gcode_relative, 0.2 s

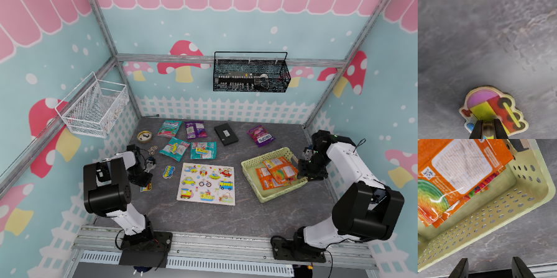R 261 -354 144, -2 0 -100, -17 -98 1, 43. L 242 391 16, -1 0 -100, -28 -96 0, 11. Camera -117 55 833, 64 3 -77, 6 -100 1

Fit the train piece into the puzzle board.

T1 G91 G1 X0.0 Y0.0 Z0.0 A0.0 B0.0 C0.0 S44.1
T2 G91 G1 X-0.9 Y-3.6 Z19.9 A-0.1 B0.2 C-1.3 S6.2
